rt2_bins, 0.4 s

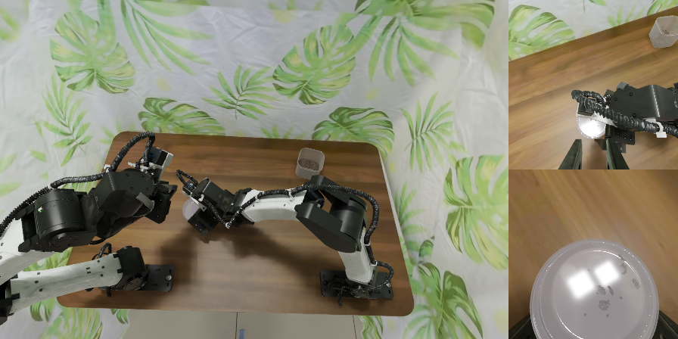R 196 150 24, 25 54 -80, 85 -51 -9, 90. L 156 187 275, 69 -32 -65, -41 -91 0, 20. Camera -122 -2 835, 51 -1 -86, 3 -100 3

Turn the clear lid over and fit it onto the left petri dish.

0 128 128 128 130 129 127 20 128 128 128 128 128 128 201
